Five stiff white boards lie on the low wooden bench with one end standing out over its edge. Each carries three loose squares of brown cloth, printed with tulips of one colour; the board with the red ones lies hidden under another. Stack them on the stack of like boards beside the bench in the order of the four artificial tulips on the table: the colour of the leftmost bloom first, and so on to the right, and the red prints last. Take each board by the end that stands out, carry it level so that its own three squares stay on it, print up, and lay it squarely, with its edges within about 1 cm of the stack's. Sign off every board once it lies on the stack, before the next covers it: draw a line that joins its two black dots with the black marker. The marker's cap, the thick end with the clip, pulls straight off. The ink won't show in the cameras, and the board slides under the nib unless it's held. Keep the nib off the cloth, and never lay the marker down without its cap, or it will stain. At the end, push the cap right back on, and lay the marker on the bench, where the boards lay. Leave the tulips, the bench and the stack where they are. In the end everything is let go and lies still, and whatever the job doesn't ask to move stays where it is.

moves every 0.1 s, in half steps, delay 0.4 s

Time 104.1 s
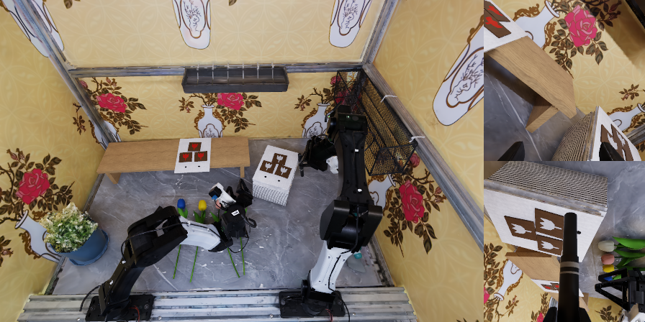C550 R549659381461588527474518405015 L488688382493501600567426505059

R508506512502502495490 L414468516519482434500
R507506513 L462472507514490457500
R503504509 L489484500508496476500
R503504508 L499484496505498485500
R502504506 L499482496504500492500
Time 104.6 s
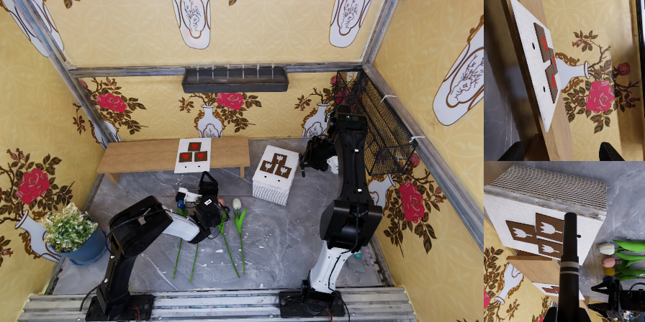C550 R550659381463589527473518405015 L458688391472501596517402506059

R499504504 L499482498502500495500
R499504504 L499484498
R499504503 L499482498
R501504502 L499482498
L499484498
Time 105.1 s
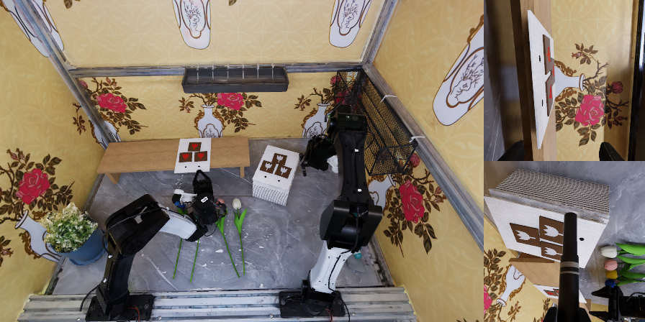C550 R551659382464589528473519406015 L455688392470501595503400502059

L499484498
L499488498
L499494498
hold
hold
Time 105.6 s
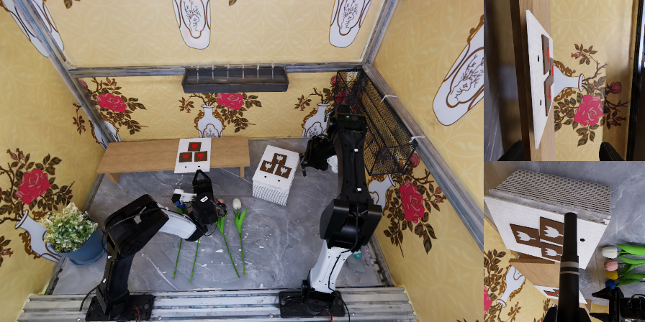C550 R551660382464589528473519406015 L455687391470501595502400502059

hold
L498518505
L496536512
L494554519
L494572525
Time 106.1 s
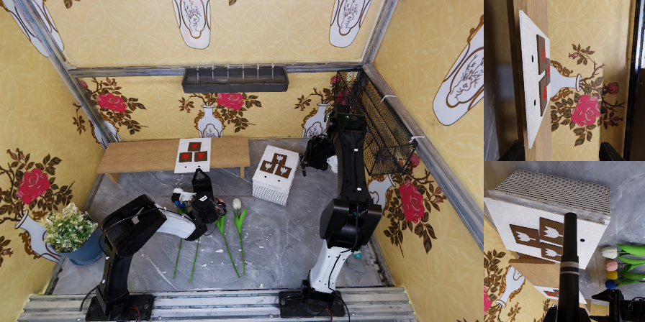C550 R551660382464589528473518406015 L455685391470501595502400501059

L493564539498498501500
L496540548
L500512555
L504508558
L502514554498504501500
L501520551495504504500
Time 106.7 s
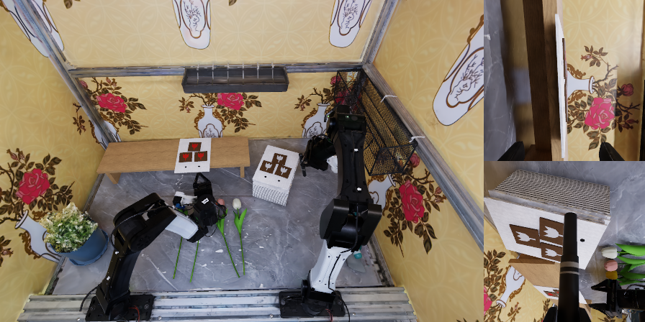C550 R551660382464589528473518406015 L454695394468503595504400504059

L503526533493506505500
L506528517495506504500
L507526508495504504485
L506518506498504501485
L505518507498504501492
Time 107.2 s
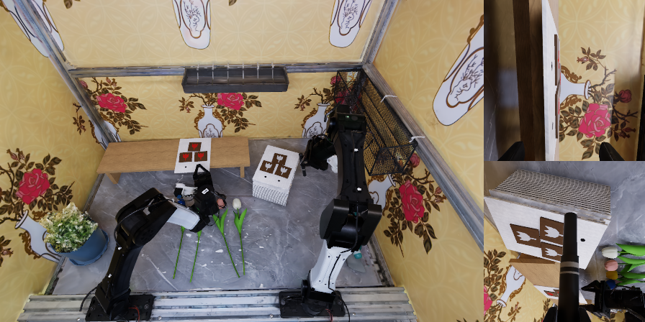C550 R551660382464589528473519406015 L453692403467501595500400501059

L503518508
L503518508
L505518507
L505518507
L503518508
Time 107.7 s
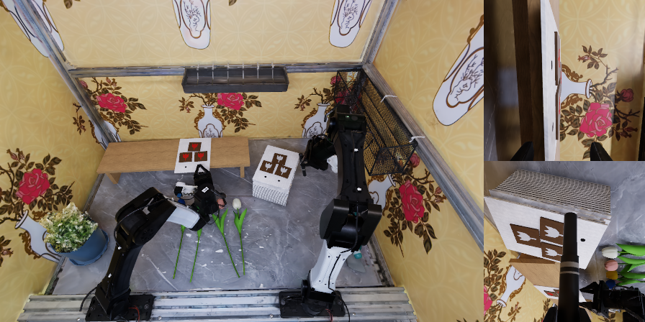C550 R551660382464589528473519406015 L454692404469501595500400502045

L502518506
L502514506
L499506504
L499498504
L499494503
